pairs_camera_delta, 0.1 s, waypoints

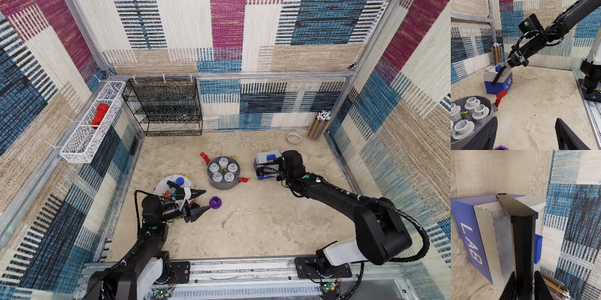R 232 58 904, -16 -26 95, -10 -96 -28, 18. L -77 187 735, 94 -27 20, 33 73 -60, 64. Camera 882, -1 -63 -78

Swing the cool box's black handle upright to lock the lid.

R: position x=-3 y=-13 z=+3 rotation rx=-25.1 ry=+2.9 rz=-3.1 grip=-1 | L: position x=+0 y=-1 z=+0 rotation rx=+0.2 ry=-0.1 rz=+0.0 grip=+1
